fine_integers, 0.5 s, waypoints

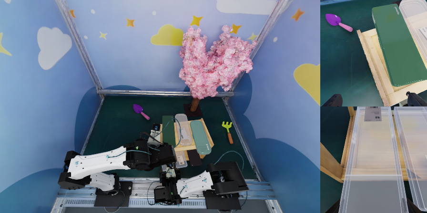R 98 -6 42, 80 11 -59, 15 -99 1, 72. L 154 71 295, 72 -12 -68, -18 -98 -2, 79. Camera -123 57 899, 64 -1 -77, 1 -100 2
9771,-602,4170,-27419,-2122,-13975,7157,15362,7149,29522,28212,-2601,12252,7854

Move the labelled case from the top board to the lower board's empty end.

9781,-548,4166,-27400,-2085,-13955,6003,15352,6924,29552,28109,-2489,12192,7814
